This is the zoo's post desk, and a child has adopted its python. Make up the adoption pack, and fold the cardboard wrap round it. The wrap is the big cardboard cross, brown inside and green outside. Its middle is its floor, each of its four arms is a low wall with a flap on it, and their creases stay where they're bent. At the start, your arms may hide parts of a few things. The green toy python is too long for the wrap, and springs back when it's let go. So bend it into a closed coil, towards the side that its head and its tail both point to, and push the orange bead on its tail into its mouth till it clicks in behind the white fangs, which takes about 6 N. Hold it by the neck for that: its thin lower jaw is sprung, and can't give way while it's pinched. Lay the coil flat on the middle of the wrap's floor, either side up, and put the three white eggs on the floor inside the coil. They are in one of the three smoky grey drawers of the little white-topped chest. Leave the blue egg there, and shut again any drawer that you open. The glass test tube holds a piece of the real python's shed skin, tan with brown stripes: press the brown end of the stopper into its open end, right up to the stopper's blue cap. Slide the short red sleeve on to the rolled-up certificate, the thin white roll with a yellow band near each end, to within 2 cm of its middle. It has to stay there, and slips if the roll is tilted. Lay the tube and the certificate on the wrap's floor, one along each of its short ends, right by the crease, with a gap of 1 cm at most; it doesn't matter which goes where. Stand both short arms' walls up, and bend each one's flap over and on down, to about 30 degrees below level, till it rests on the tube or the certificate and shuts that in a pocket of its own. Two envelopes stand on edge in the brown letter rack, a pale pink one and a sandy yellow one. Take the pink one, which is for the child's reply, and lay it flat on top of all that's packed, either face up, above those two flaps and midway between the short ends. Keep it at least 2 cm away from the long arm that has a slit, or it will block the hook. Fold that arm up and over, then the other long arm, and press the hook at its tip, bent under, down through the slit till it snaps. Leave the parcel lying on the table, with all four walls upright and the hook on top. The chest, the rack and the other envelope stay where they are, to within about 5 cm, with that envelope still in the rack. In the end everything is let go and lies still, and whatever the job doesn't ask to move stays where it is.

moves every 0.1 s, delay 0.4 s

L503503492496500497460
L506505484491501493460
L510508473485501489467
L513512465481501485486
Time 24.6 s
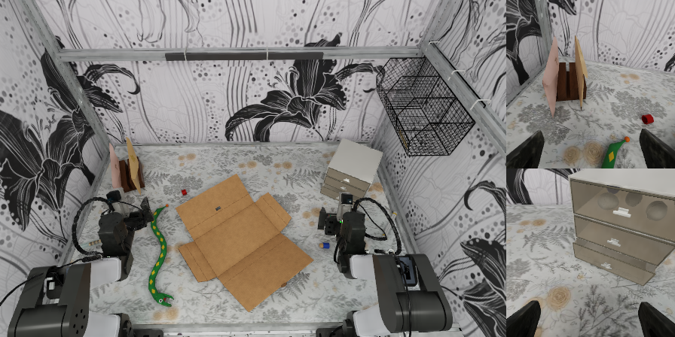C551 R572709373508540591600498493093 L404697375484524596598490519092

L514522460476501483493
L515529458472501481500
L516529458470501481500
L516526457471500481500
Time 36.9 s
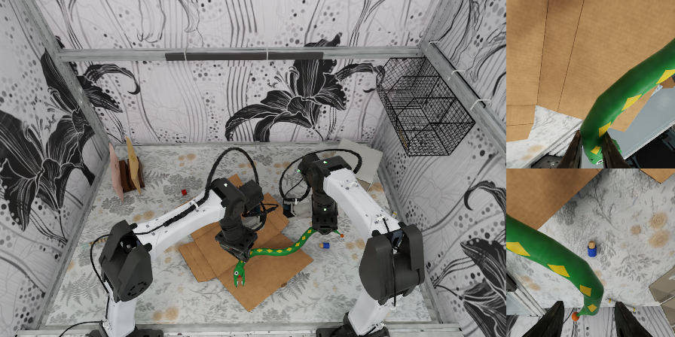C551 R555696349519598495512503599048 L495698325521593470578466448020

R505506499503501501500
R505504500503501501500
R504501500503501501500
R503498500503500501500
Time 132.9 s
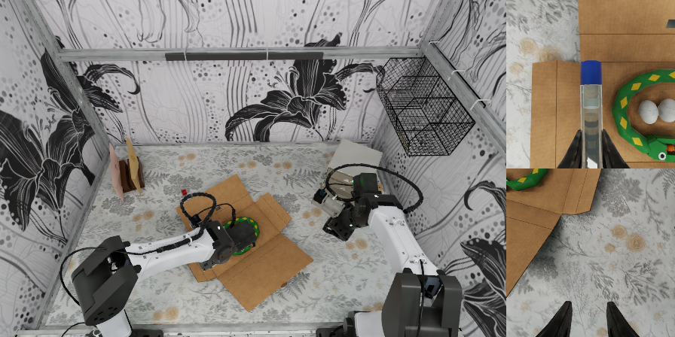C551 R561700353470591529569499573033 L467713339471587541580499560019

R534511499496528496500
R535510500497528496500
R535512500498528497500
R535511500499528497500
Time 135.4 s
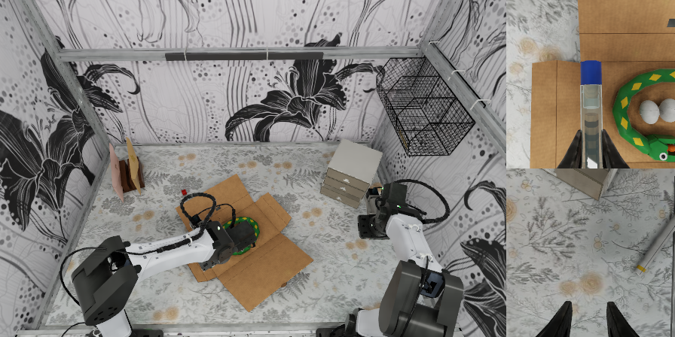C551 R594710353508593535599496489033 L467713339471587540580499560019

R535504509512528498500
R531503509511524498500
R526501508511521498500
R518498508509514498500
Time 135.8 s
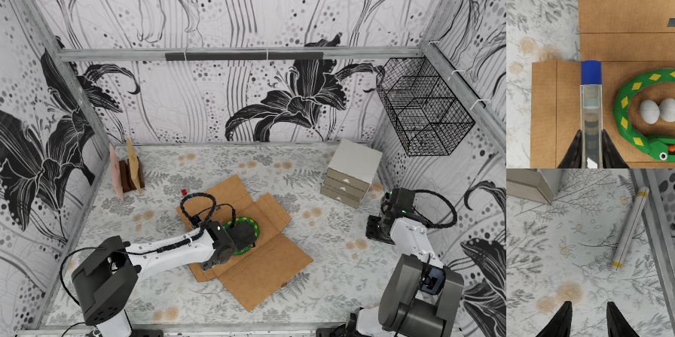C551 R604713353518591536593496463033 L467713339471587540580499560019

R511497507506508499500
R507496506504505499500
R505497505503503499500
R504496505503502499500
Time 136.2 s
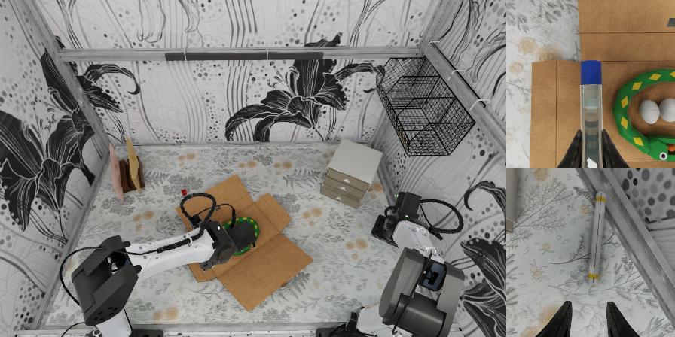C551 R611715354527589538583499445033 L467713339471587540580499560019

R504496505503502499500
R504497504
R503498502
R502498501
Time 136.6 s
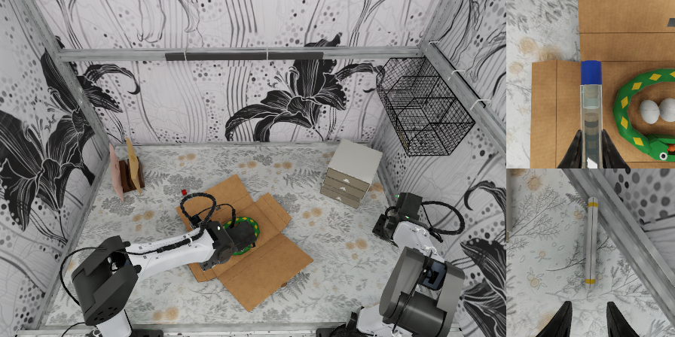C551 R612715354528588539582500442033 L467713339471587540580499560019

hold
hold
hold
L500511500
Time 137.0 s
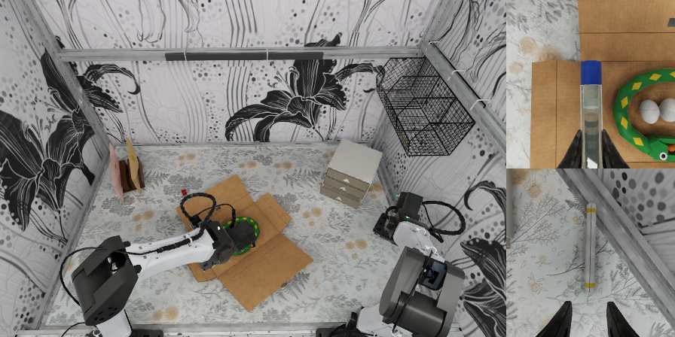C551 R613715355529587540581500441033 L467713339471587540580499560019

L500520501
L499523501
L501521502501500500490
L504516503
L505513504502501498490
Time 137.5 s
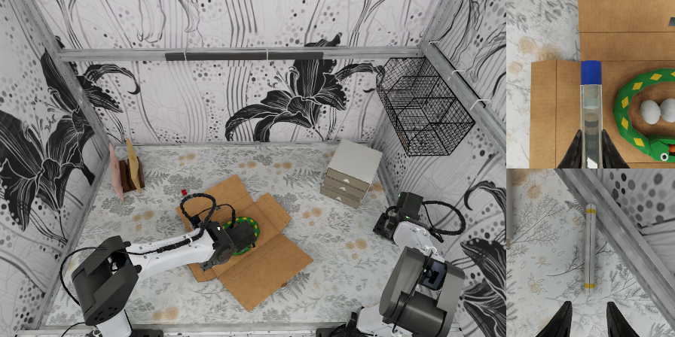C551 R613715355529587540581500441033 L466716339470587540580500560019

L503511504
L502508503
L503508503
L503508503
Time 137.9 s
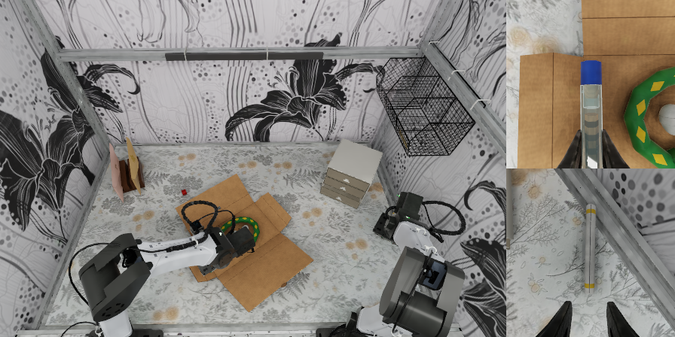C551 R613715355529587540581500441033 L466722339470587539580501560019

L502509502
L501509502
L501506502
L501503502
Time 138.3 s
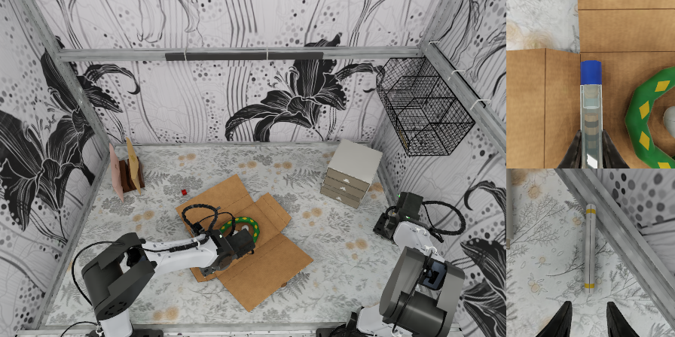C551 R613715355529587540581500441033 L466725339471587540580500559019

hold
hold
hold
L500500501501500501514
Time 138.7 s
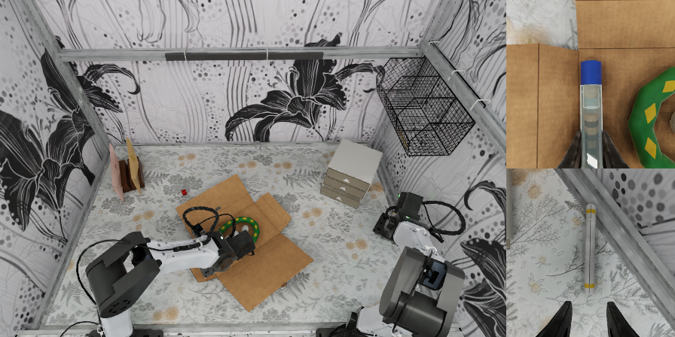C551 R613715355529587540581500441033 L466727339471587540580500559018

L500500501501500501509
L500500501501500501507
L498501499
hold
L498500499
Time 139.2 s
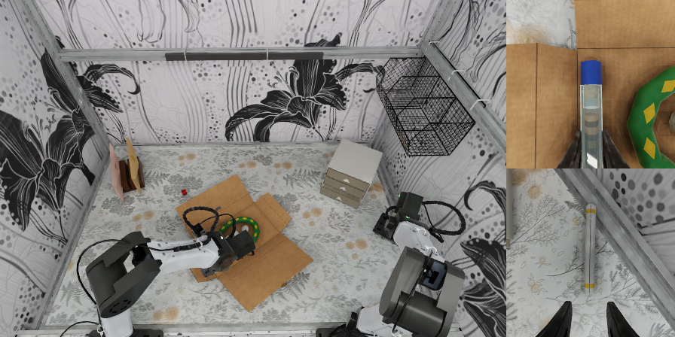C551 R613715355529587540581500441033 L467727340471587541581498559029

hold
L498491499
L498482499
L498472499
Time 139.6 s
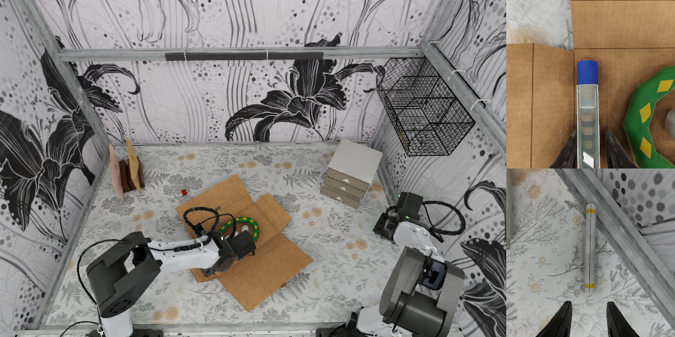C551 R613715355529587540581500441033 L467727340471586541581499559027

L500463501
L498458511499506498500
L495457520496512498500
L489465528493519498500
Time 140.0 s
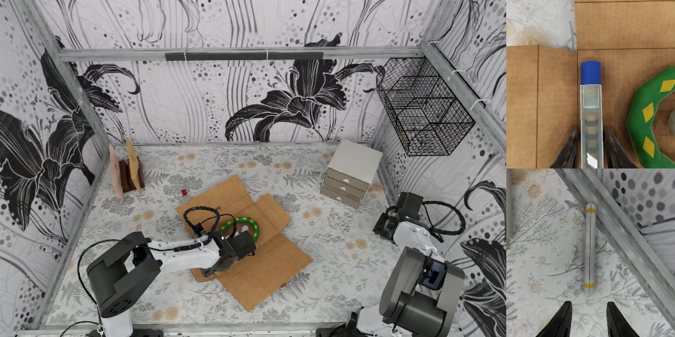C551 R613715355529587540581500441033 L465726339468586540581503559027

L488473531490523499500
L490479531489528499500
L495479533490530497500
L497477534491532496500
